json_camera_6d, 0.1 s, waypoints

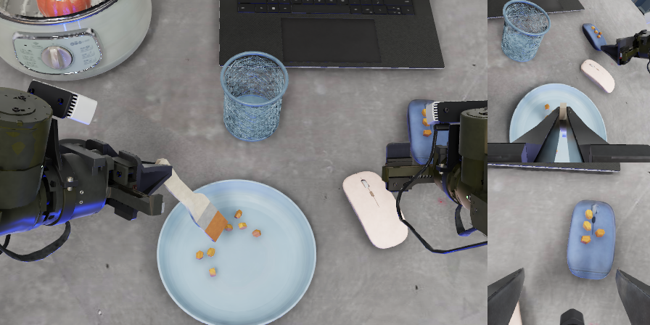R 242 -10 790, -7 -24 97, 100 -4 6, 79. L -84 10 609, 65 -12 75, 75 26 -61, 4. Camera 727, 3 -51 -86
{"right": {"position": [0.242, -0.010, 0.790], "rotation": [-0.021, -0.969, -0.245, 0.997, -0.037, 0.062], "gripper": 0.079}, "left": {"position": [-0.084, 0.010, 0.609], "rotation": [0.123, -0.958, -0.259, 0.752, 0.260, -0.605], "gripper": 0.004}}

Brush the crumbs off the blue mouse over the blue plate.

{"right": {"position": [0.253, -0.021, 0.798], "rotation": [0.024, -0.969, -0.244, 0.999, 0.017, 0.031], "gripper": 0.080}, "left": {"position": [-0.083, 0.010, 0.609], "rotation": [0.122, -0.958, -0.260, 0.751, 0.261, -0.607], "gripper": 0.000}}
